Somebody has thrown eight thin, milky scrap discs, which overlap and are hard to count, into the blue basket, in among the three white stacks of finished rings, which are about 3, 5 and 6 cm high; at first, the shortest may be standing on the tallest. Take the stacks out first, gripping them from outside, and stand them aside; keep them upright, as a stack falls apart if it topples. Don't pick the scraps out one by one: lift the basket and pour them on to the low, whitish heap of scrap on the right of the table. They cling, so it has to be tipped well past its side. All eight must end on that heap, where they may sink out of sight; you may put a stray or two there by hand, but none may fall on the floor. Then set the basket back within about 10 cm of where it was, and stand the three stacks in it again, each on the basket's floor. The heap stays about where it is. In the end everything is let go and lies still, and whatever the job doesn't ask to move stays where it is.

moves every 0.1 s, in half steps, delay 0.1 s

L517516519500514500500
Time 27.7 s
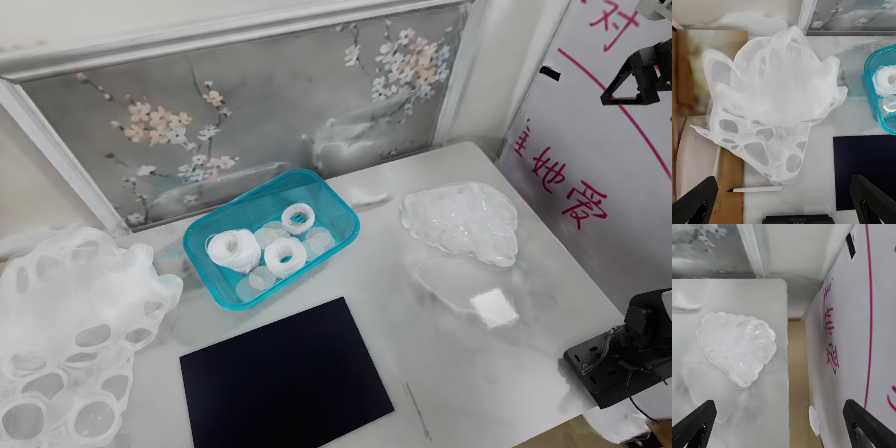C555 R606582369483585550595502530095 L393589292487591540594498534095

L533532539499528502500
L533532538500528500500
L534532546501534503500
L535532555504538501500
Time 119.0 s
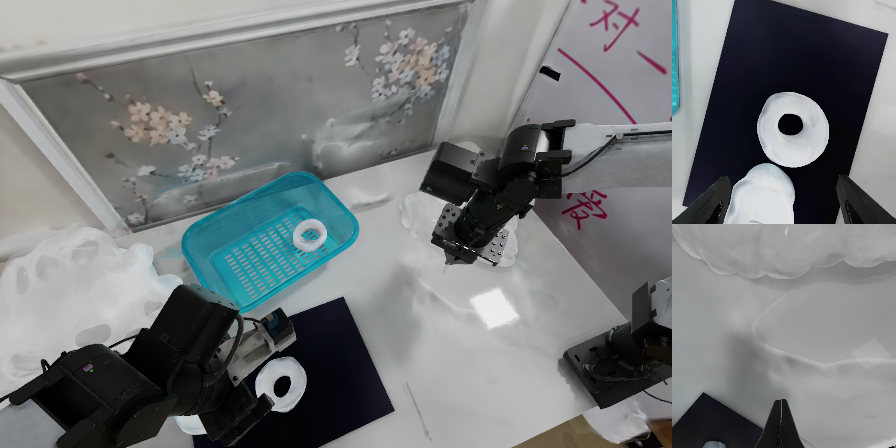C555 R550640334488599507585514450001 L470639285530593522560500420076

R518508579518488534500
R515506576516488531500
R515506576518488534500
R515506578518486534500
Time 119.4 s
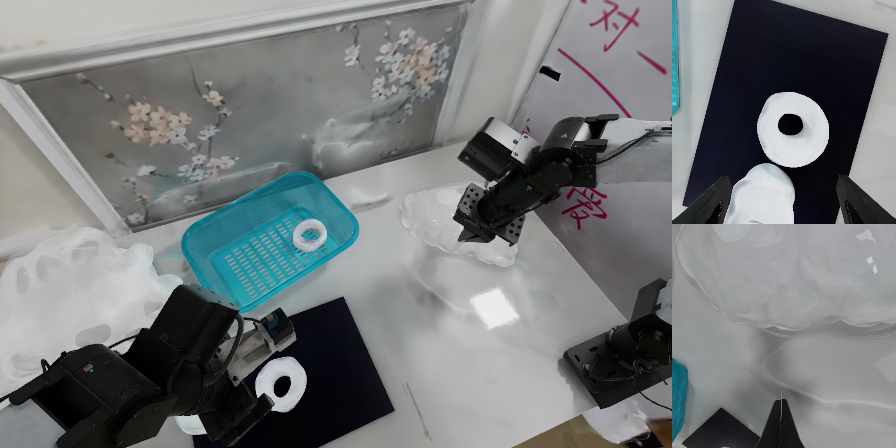C555 R556640346475596514582529451001 L470639285530593522560500420076

R516506574518486534500
R515508576519486535500
R513510575522484538500
R508510567521484535500
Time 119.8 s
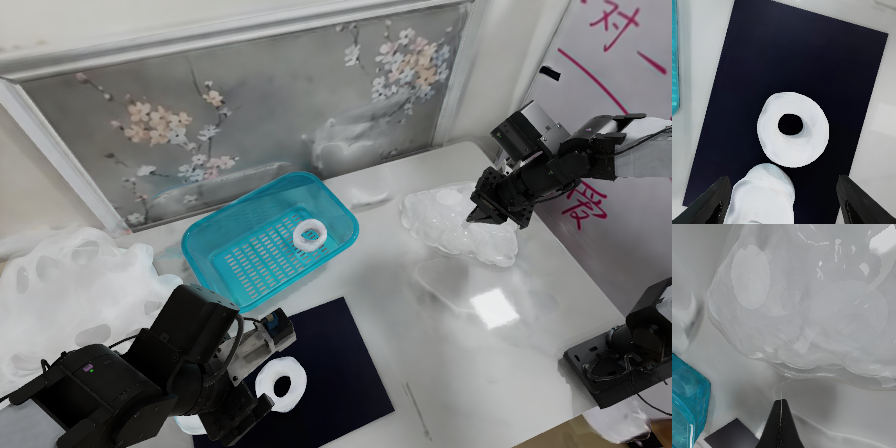C555 R563642358463590520577543452001 L470639285530593522560500420076

R499512555518484526500
R491516548515484518500
R492530540510486512500
R500546536505488508500
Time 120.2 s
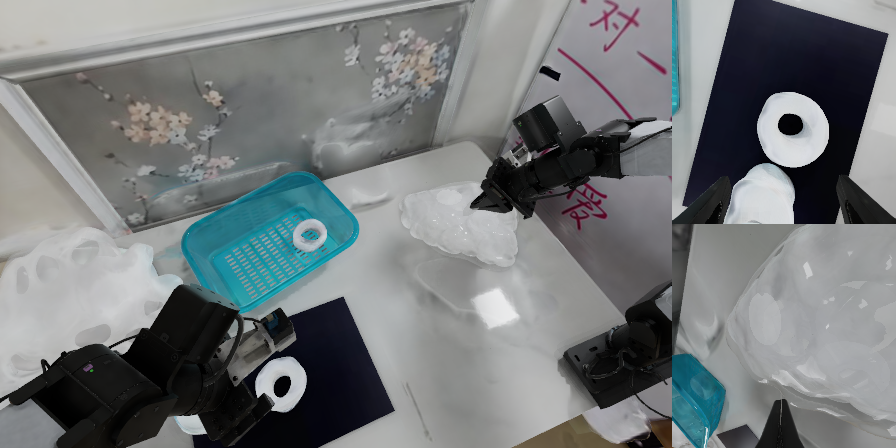C555 R565644365454586524574552456001 L470639285530593522560500420076

R501538526504490508532
R495526515504490506532
R491514507506492506520
R490512505504492506500
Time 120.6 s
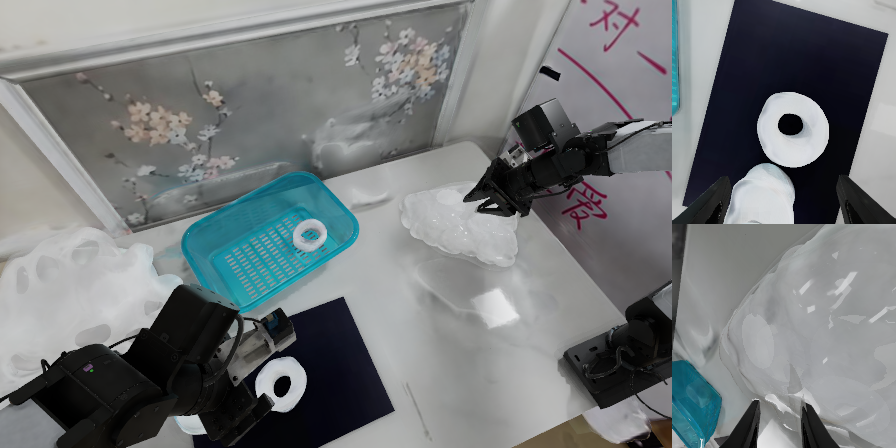C555 R566647368454585524574552457032 L470639285530593522560500420076

R493514502502494505500
R493514502502494505500
R504498495502494505500
R514482490502494505500
R522462487502494505506
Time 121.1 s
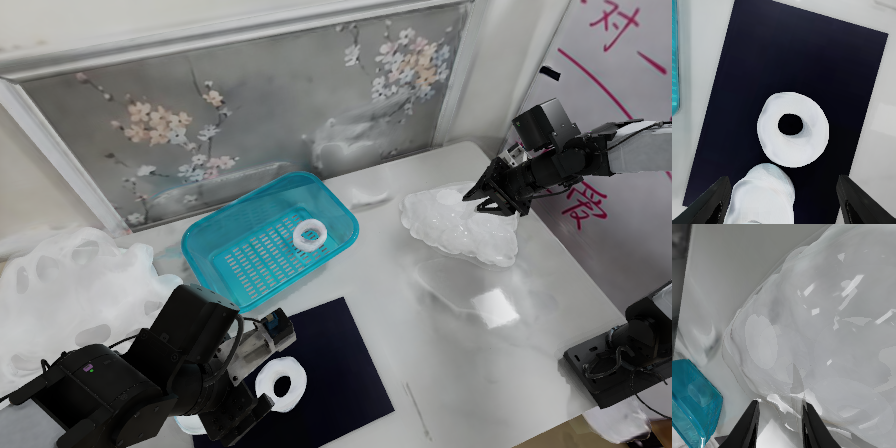C555 R567646368453585524574553458032 L470639285530593522560500420076

R525446484502494505506
R521430484501492503522
R517414489501492503519
R506434494501492503510
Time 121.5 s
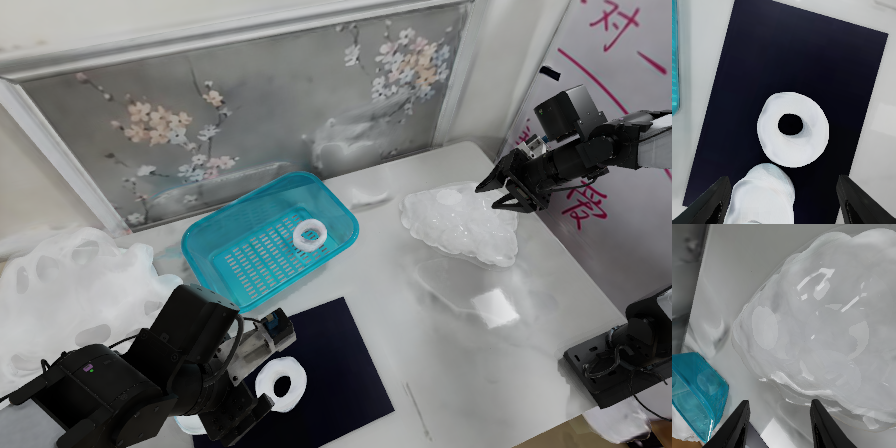C555 R571635366453584526573554458056 L470639285530593522560500420076

R503468492499494504500
R500502489495494502500
R498510495497494503500
R495506502501494504500
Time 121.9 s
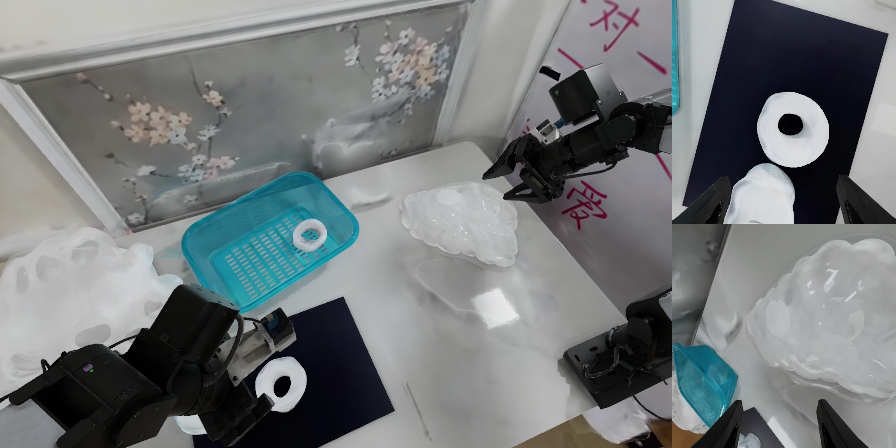C555 R572631365453585525574553458056 L470639285530593522560500420076

R494504504501494504500
R494504506502494505500
R494504506502494505500
R493502508502494505500
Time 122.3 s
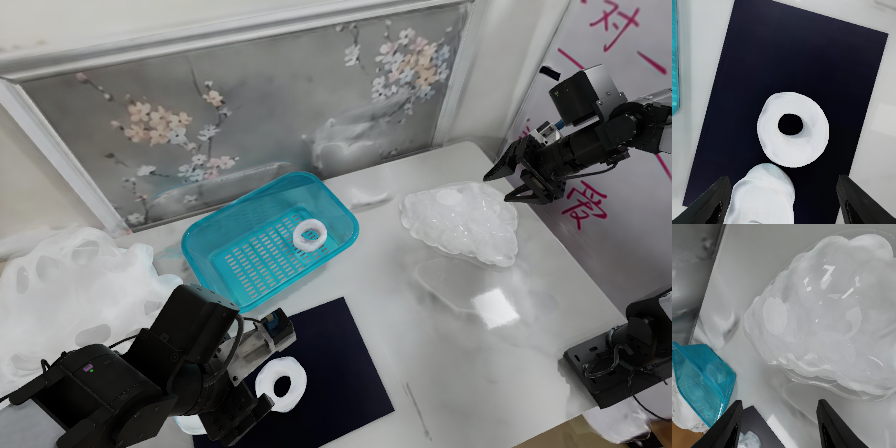C555 R572631364453585524574553458056 L470639285530593522560500420076

R493502508503496503500
R493502508503496503500
R493502508503496503500
R494502511502496505500
R494502511504496506500
R492502510505496504500
R492502510505496504500
R492502510504496506500
R492502510504496506500
R492502510505496504500
R492502510505496504500
R492502510504496506500
R492502510504496506500
R492502510504496506500
R492502510505496504500
R492502510505496504500
R492502510503496503500
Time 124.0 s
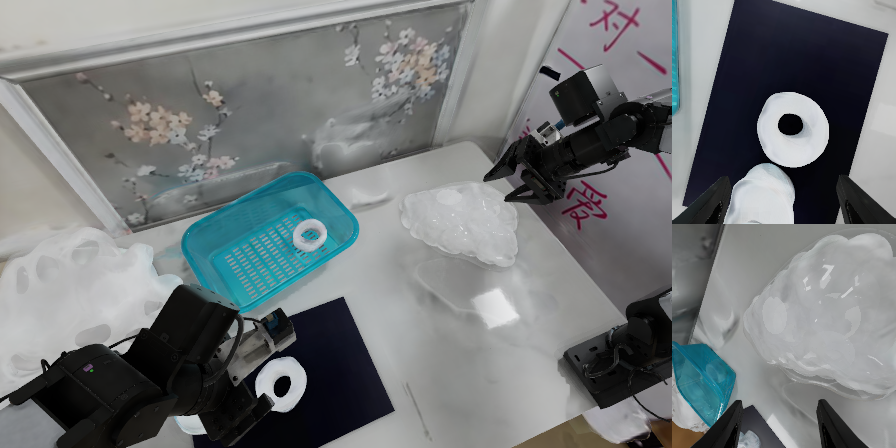C555 R572631364453585524574553458056 L470639285530593522560500420076

R493502508503496503500
R493502508503496503500
R493502508503496503500 L519520511
R493502508503496503500 L539542521
R493502508503496503500 L539540522
R493504508503496503500 L534544525
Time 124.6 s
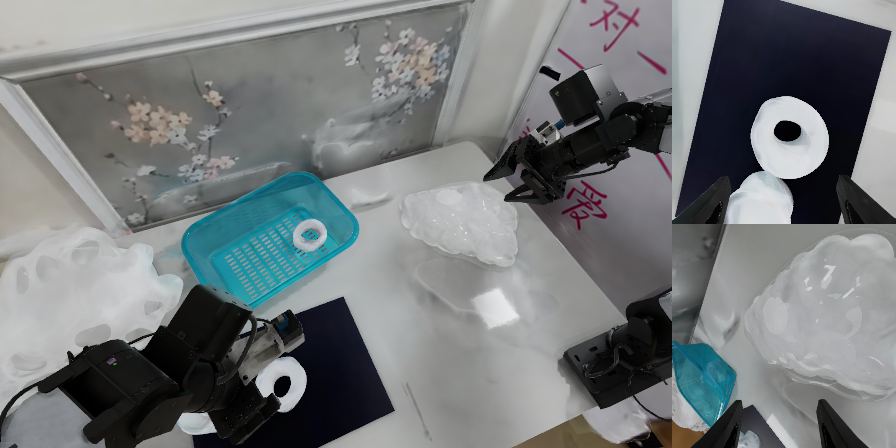C555 R572631365452584524574554459056 L474645285528594519558499419076

R495504507 L530544528508496495500
R499504504 L525554524508496495500
R499504502 L519562518506496496500
R500504500 L513540517506496494500
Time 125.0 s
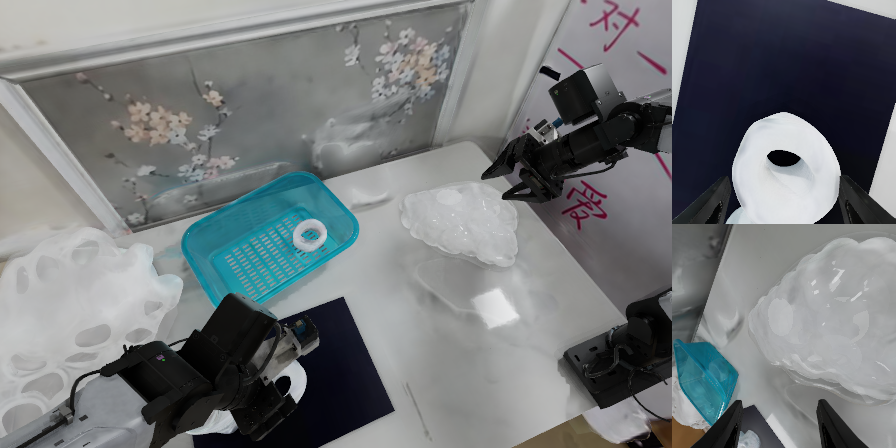C555 R571630365451584524574555461056 L476654286528594519559499419076

R500506500 L512520519508496495500
R500506500 L512502519508498495495
R500506500 L510498514506498494495
R500506500 L505500508503498497492
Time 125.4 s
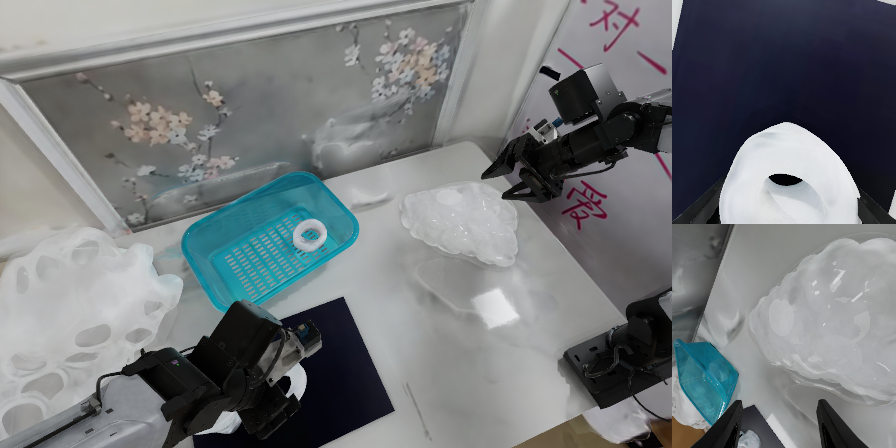C555 R571630365451584525574555461056 L477657288529593521559500419072

R500506500 L502502505503498499492
R501506498 L501502503501498498492
R501506498 L501502503501498498492
R501504498 L501502503501498498492
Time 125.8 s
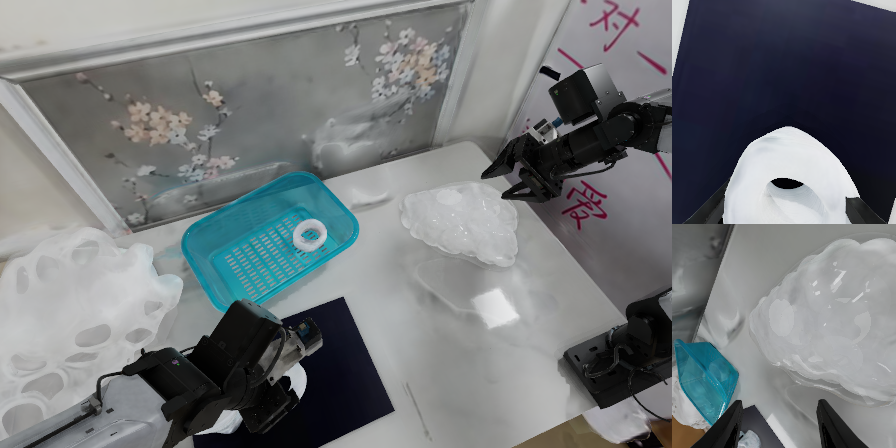C555 R571630366451583525574555461056 L477656288530593522559500419061

R501504498 L501502503501498498492
R501506498 L501504503501498498492
R501504498 L501502503501498498492
R501506498 L502502501500498500492
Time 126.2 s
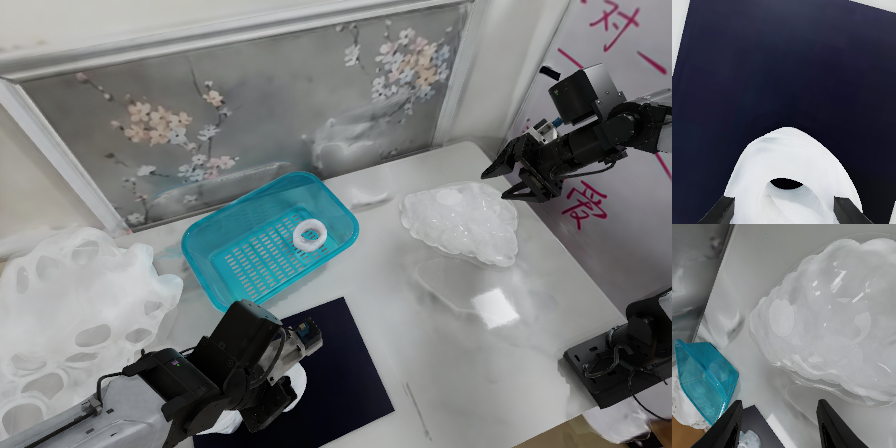C555 R571630366451583525574555461056 L477657289530593522559500420050

R501504498 L502502501500500500492
R501506498 L502502501500500500492
R501506498 L501500503500500500495
R501506498 L501500503500500500495
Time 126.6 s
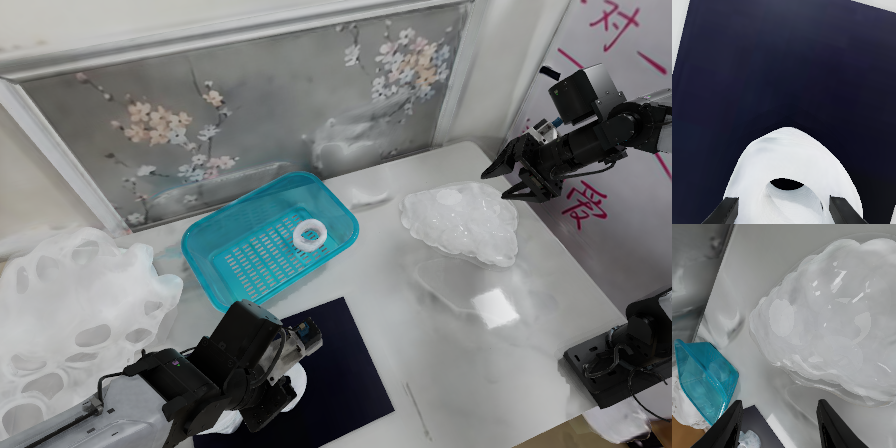C555 R571630366451583525574555461056 L477657289530593522560500420049

R501506498 L499456502500500500506
R501506498 L502410501
R503506499 L502368501
R503504499 L503342503
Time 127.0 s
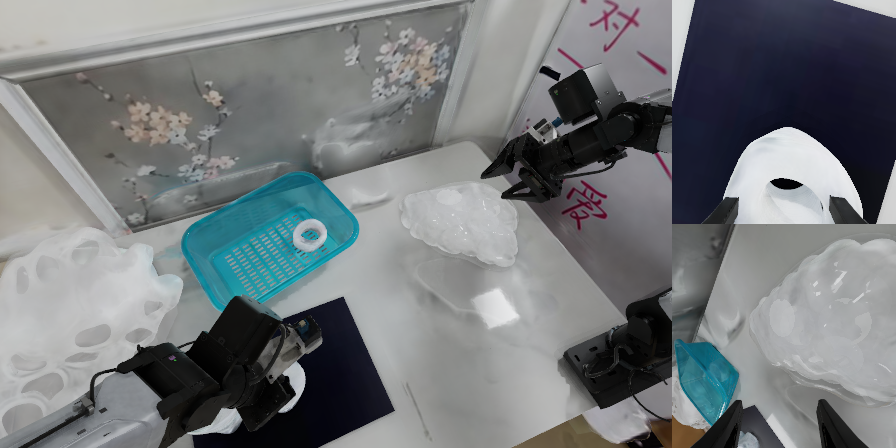C555 R571630366451583525574555461056 L478648290530593522560500420049

R503504499 L494392494
R501504496 L485450482494500504500
R501504496 L484494475491500507500
R501504496 L489498483492500505500
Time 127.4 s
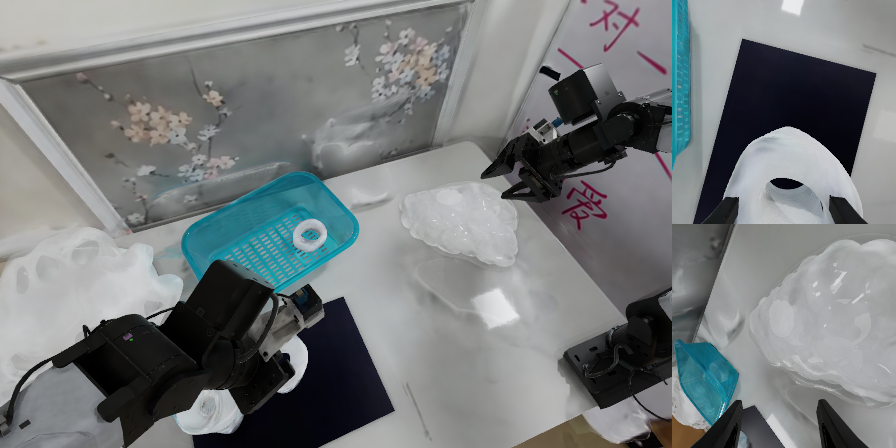C555 R571631366451583525574555461056 L479635290531592523560501420049

R501504496 L495494492
R501504496 L497492497
L500490500
L500490500
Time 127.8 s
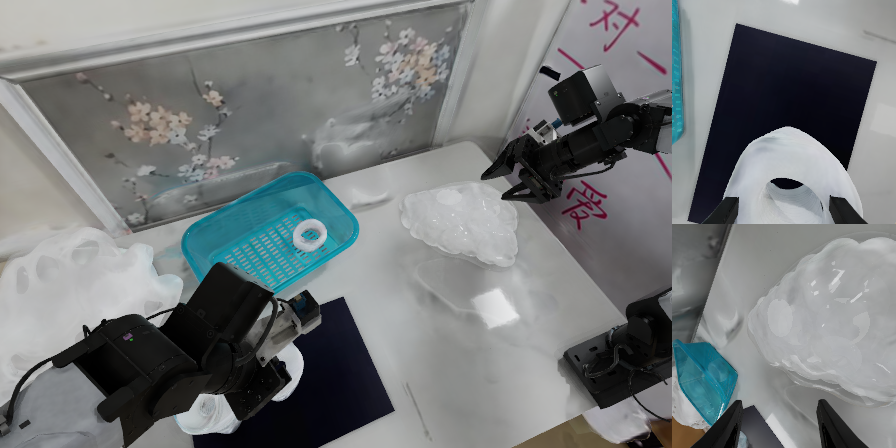C555 R571631365451584524574555460056 L478636289529593522560500420049

L500488500
L502488501
L502488501
L502488501
L501488503
L501488503
L501488503
L502488501
L502488501
L501488503
L503488503
L503488503
L503488503
L503488503
L503488503
L503488503
L503488503
R513480500505494493506 L498472529
R527462501511488487506 L493458555
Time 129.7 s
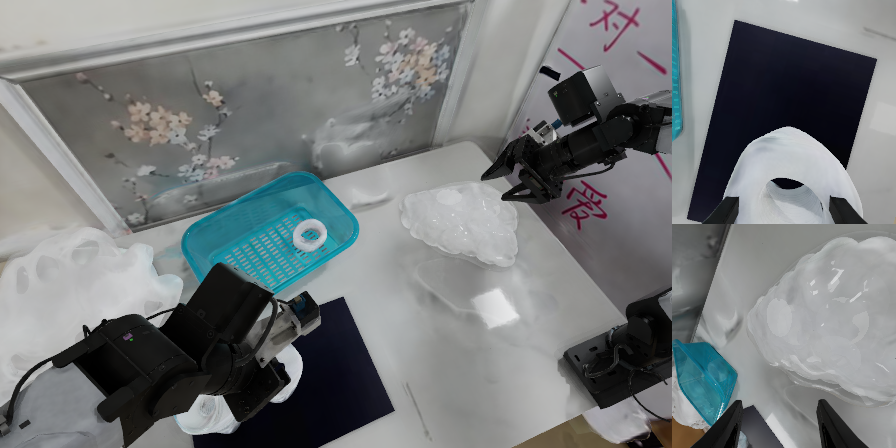C555 R572631365451584524574554461058 L477636289529593521560499420049

R537444503518482481500 L488448574
R543426509523480478506 L484458579
R549426507524478475506 L482472574500506500500
R550434503521478471500 L483480570498508499500
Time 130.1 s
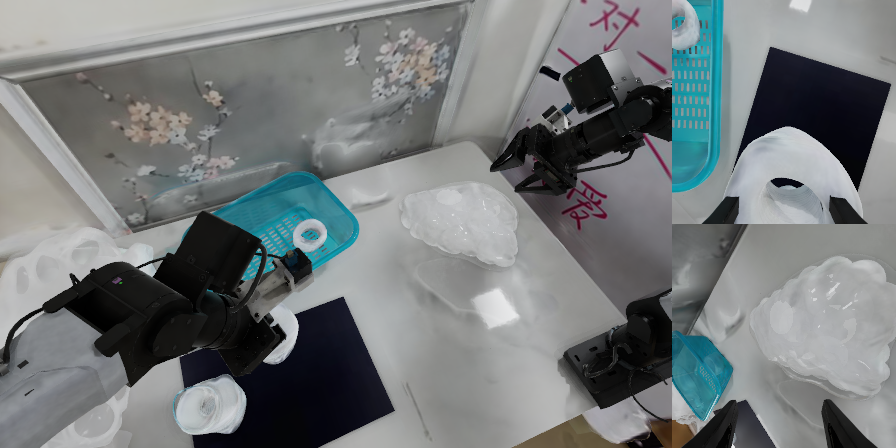C555 R576622366454585527581552472066 L475628303529593524563501422048

R554440498519478471507 L484488575498508499500
R554440498520476469507 L485492577499510497500
R554440498520478469500 L486496580499510497500
R552436497520476469506 L484498579499510497500
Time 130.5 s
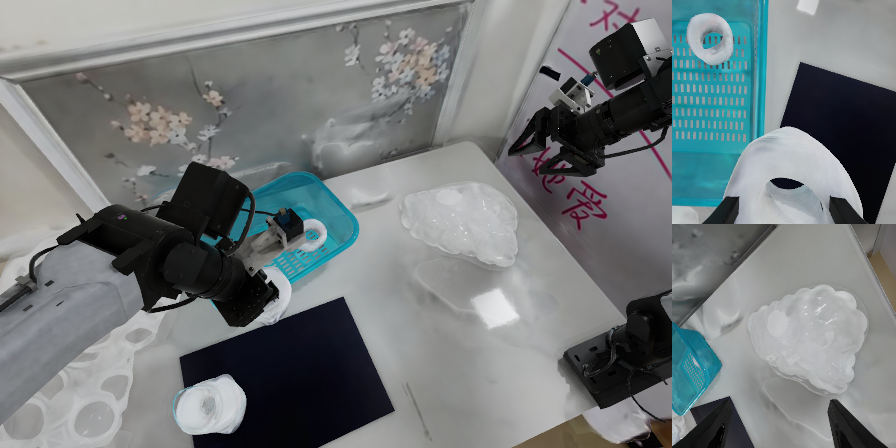C555 R583614367461587531588544486072 L472628316529593523563500422048

R553436496519476471506 L486498580499508497500
R554436496519478471500 L487498578501508498500
R554436496519478471506 L487504578499508497500
R554436496520476469506 L487508578499508497500
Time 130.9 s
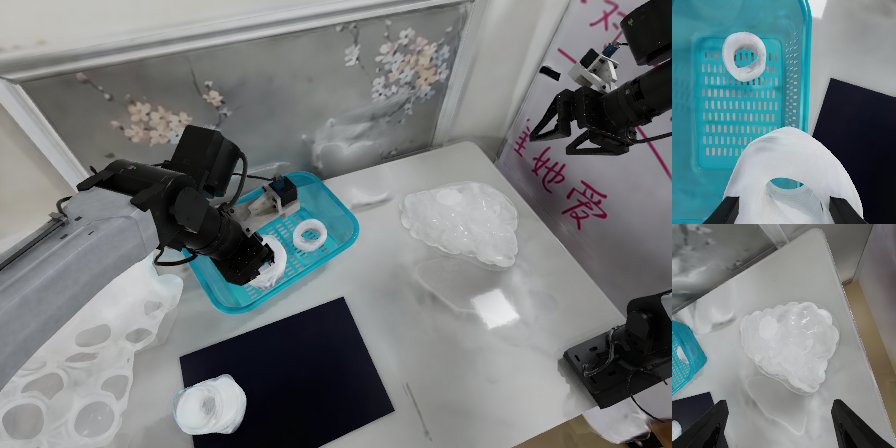C555 R589604368468588535594535500080 L469628331529593524562501422048

R553436496520476469500 L487514576499508497500
R553436496520476469506 L498538559498506499500
R553436494520476469506 L508558543496506499500
R551438495519478471500 L516570533497506497500
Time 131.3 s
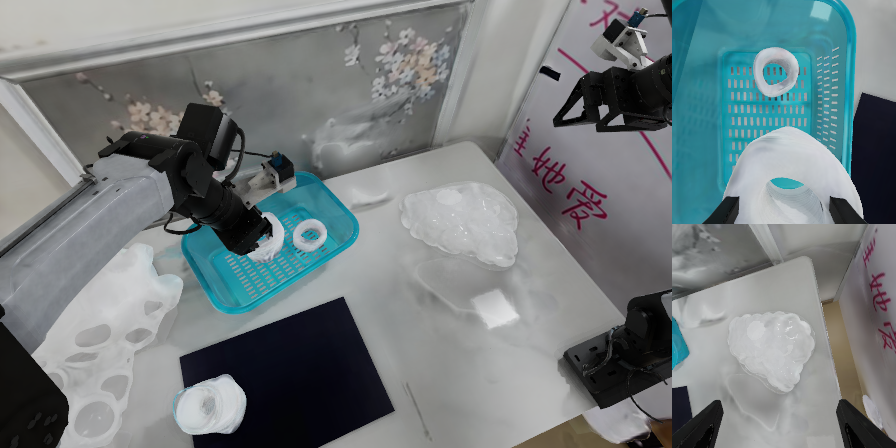C555 R596594369474587541596523514088 L468633341528593522562500421048

R553438496519478471507 L522576533501506496500
R553436496520476469507 L529578532504506495500
R550440497517478470500 L529574525506506496500
R533462497510484478500 L529578521503504497500
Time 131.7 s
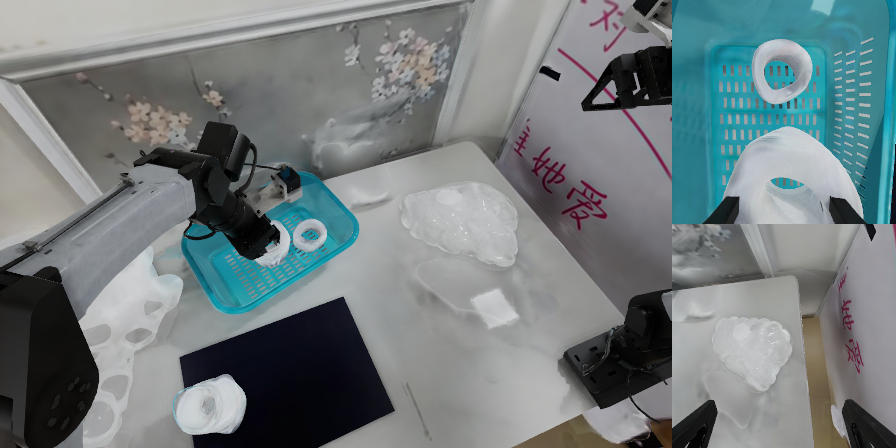C555 R603584369479585549596509526094 L469645346528593522561500421048

R520486497504490484500 L530578517
R511502498497494490500 L523564513
R508502501498498493500 L514550507
R508500503 L507530505501500496531
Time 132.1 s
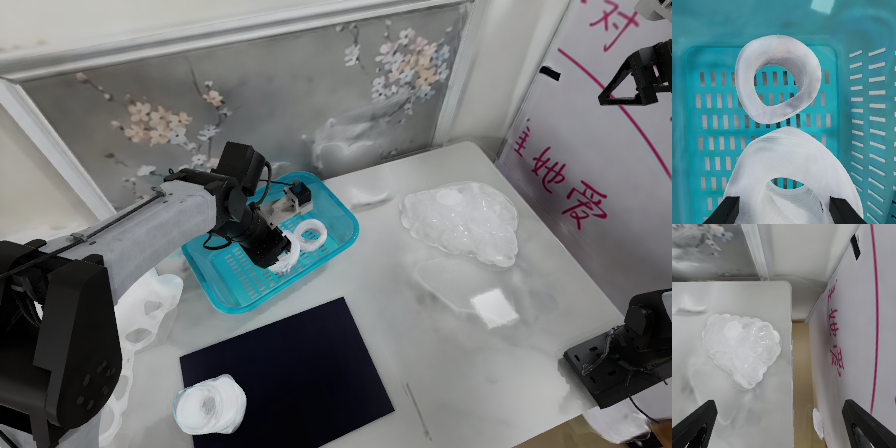C555 R605582368481585550595504531094 L472654347529593521560500420048

R508498503 L505518504501500496531
R508498503 L504516501499500497519
R508498503 L503518497
R507498505 L504518495
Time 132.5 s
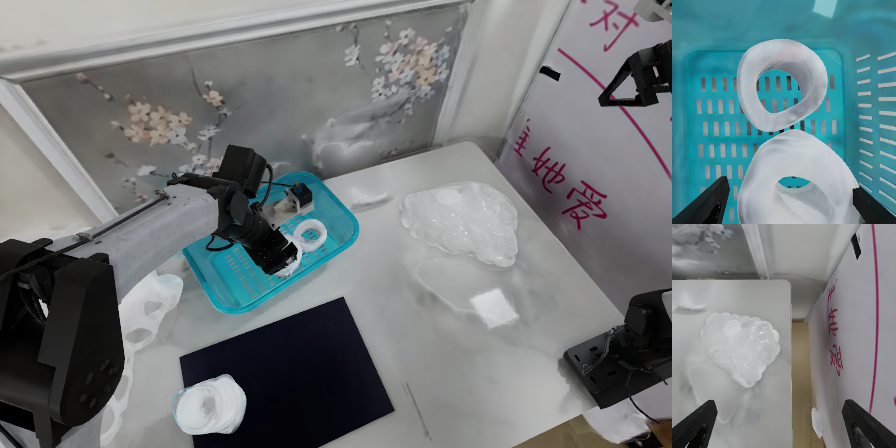C555 R605582368481585549595503531094 L473654348529593524560501420078

R507498505 L504518495
R505496504 L494490487
R504494501 L485460482
R502494501 L479434475
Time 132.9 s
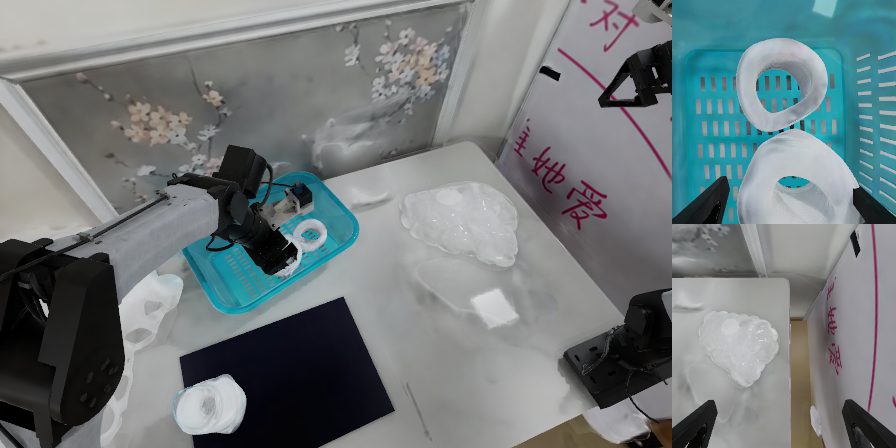C555 R605583369482585549595503531094 L472655347529593522560500420078

R501494503 L485430482
R501494503 L480408484
R501494503 L477398481506502496500
R501494503 L472394471
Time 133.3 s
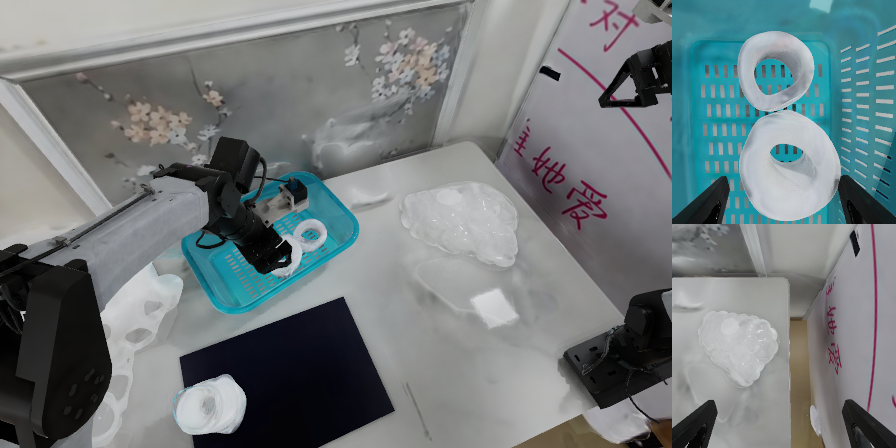C555 R605583369482585549595502531094 L470647344528594521561499421078

R501494503 L479416475
R501494503 L479434458501504496500
R502496501 L479452435
L474462414
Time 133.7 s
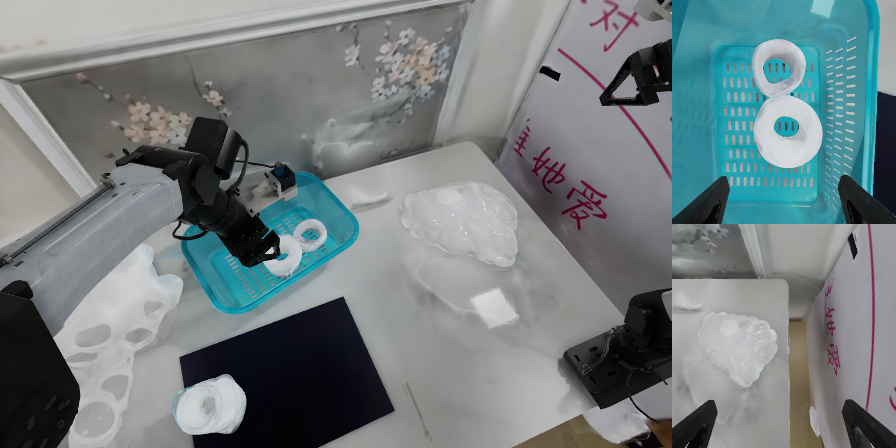C555 R606582369482585550595502530094 L467636340529593522561500421078

L471470404
L474476408
L476486408
L486490440504504495500
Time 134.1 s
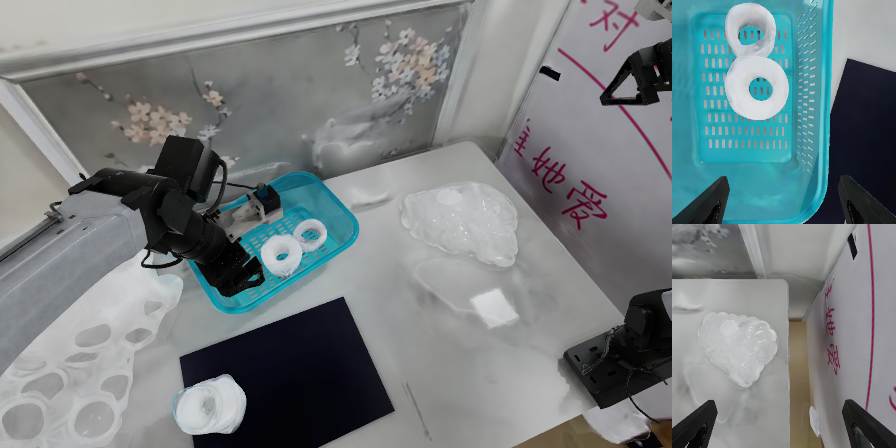C555 R606582369482585549595502530094 L462633324528594520561499421078

L484492443506504496500
L484494439506502496500
L478498420504502495500
L485492441504504495500
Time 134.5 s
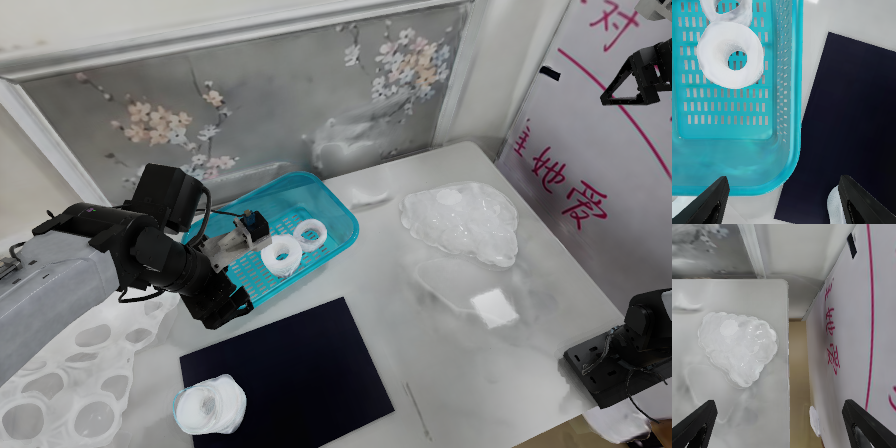C555 R606582369482585549595502530094 L459634313528594520561499421078

L486494446506504496500
L486504440503504497500
L479516416
L486506440
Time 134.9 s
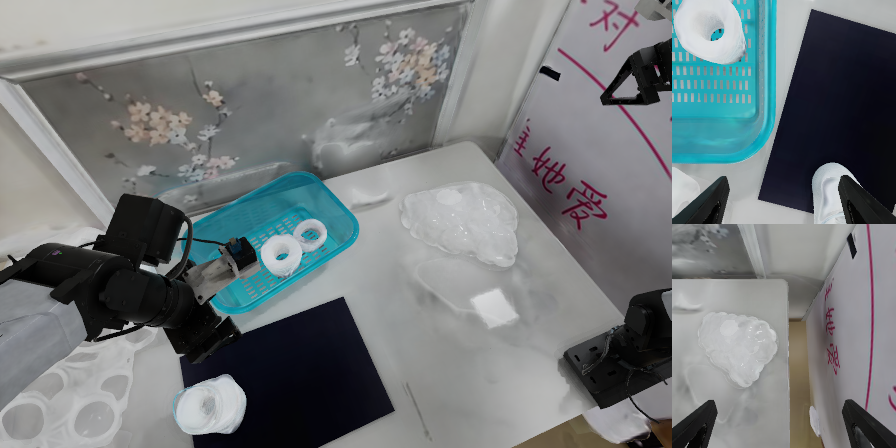C555 R606582369482585549595502530094 L456635303529593521561499420078

L486506440
L484512433
L480520419
L484512437
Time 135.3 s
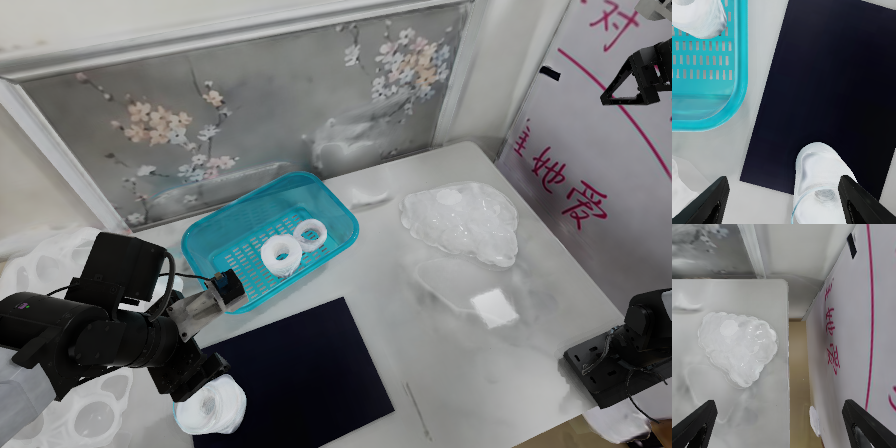C555 R606582369482585549595502530094 L453636292529593523561501421078

L489510447
L490514450
L491516448495504496500
L492512452
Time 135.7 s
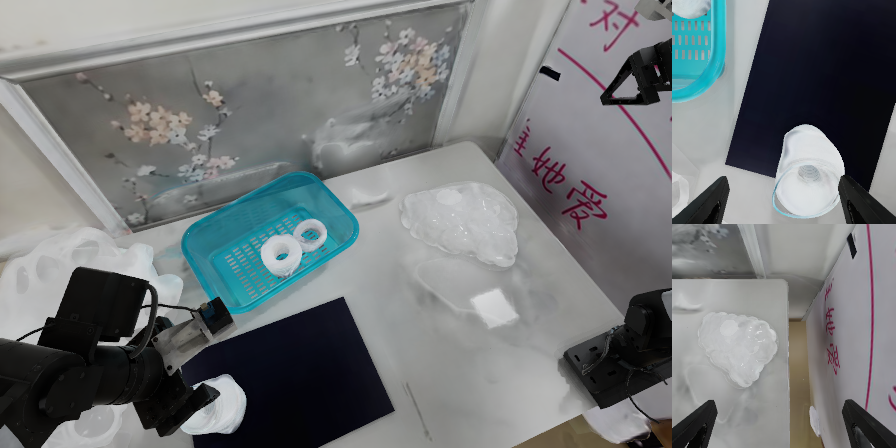C555 R606582369482585549595502530094 L451637286529593524561502421078

L495510460
L496510464
L497510467
L496510469
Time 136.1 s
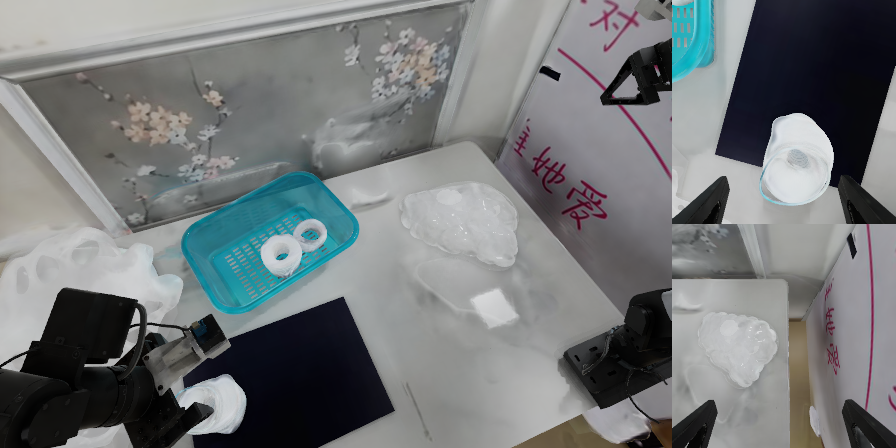C555 R606582369482585549595502530094 L450638282529593524561501421078

L496510469
L498510470
L499510474
L501508479
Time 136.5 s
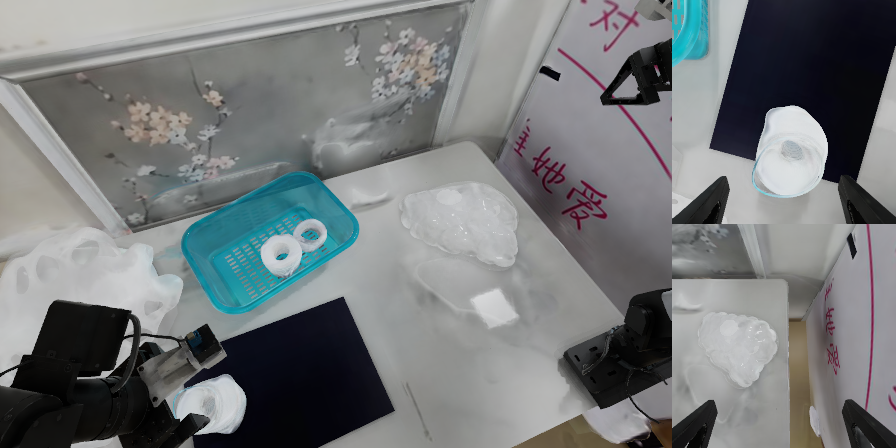C555 R606582369482585549595502530094 L449638279529593524561501420078

L502508484
L503506486
L502506488
L502506488
L502506488
L502506488
L502506488
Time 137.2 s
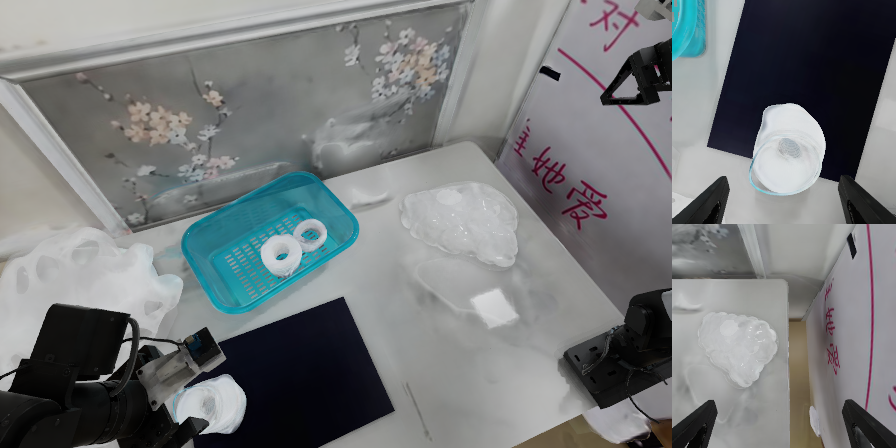C555 R606582369482585549595502530094 L449638279530593524560501420078

L502506488
L501504492
L501500496
hold
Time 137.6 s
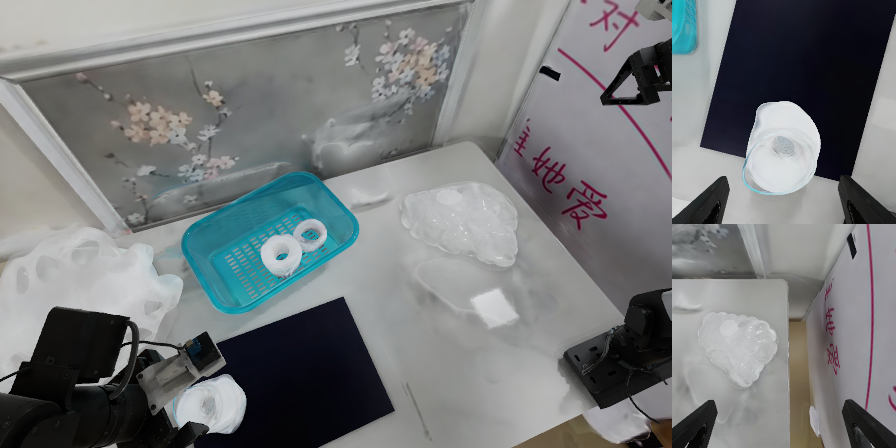C555 R606582369482585549595502530094 L449639277531593522560499420078

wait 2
L517520511
L532542522
L535560527
L526562533504494501500
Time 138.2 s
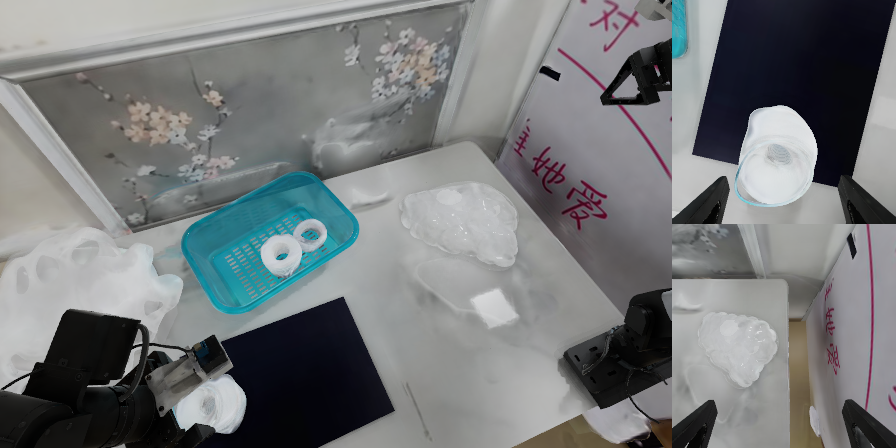C555 R606582369482585549595502530094 L453644277532593519557497418078

L513556534508492501500
L507548534513492500500
L506536525510494502500
L505524523510494502500
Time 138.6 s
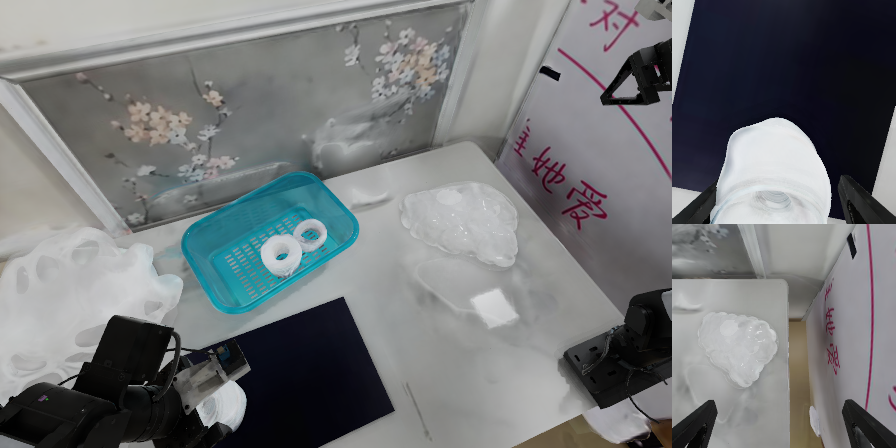C555 R606582369482585549595502530094 L454654278531593518558496419078

L504506525510496502495
L501502520508496501495
L499502515506496502492
L498502512504496501492
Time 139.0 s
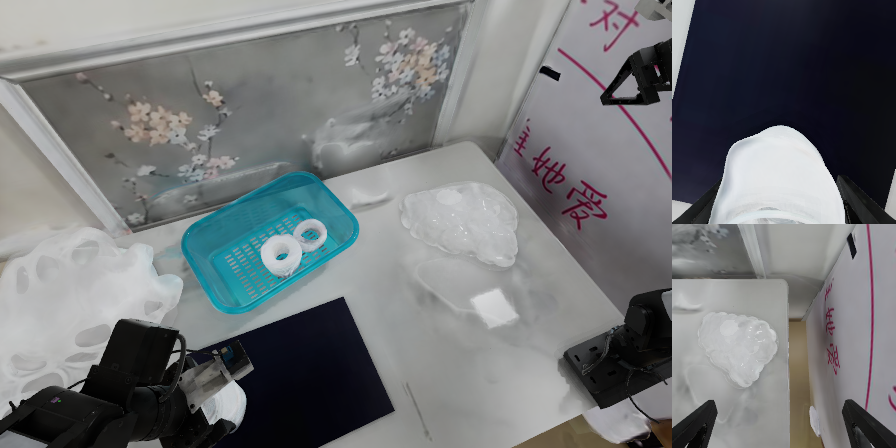C555 R606582369482585549595502530094 L455655280532593521558498419072

L499502508503496503492
L499504508503496503492
L500504506501496503492
L498504506501496503492
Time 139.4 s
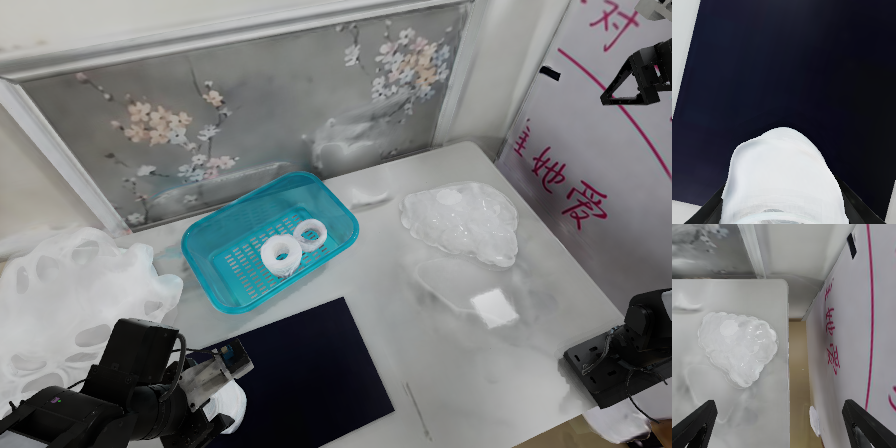C555 R606582369482585549595502530094 L455655281532592521559499419060

L498504506501496503492
L498504506501496503492
L498504506501496503492
L498504506501496503492
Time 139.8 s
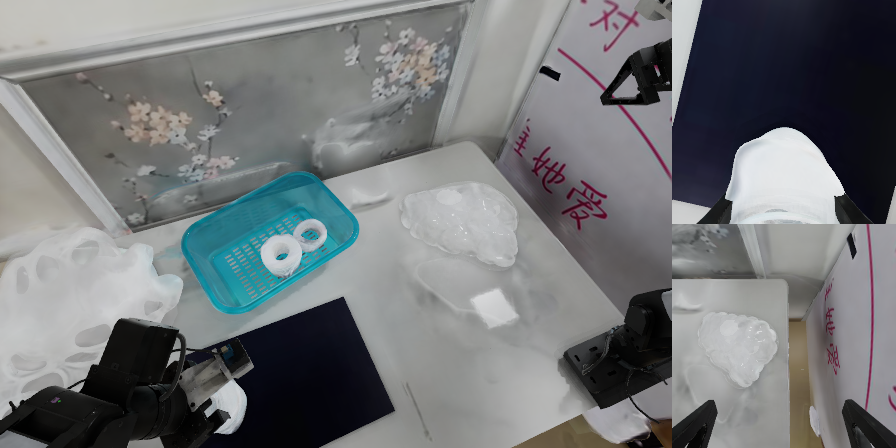C555 R606582369482585549595502530094 L455655281532592521559499419052

L498504506501496503492
L498504506501498503495
L499502504501498503495
L499456504501498503506
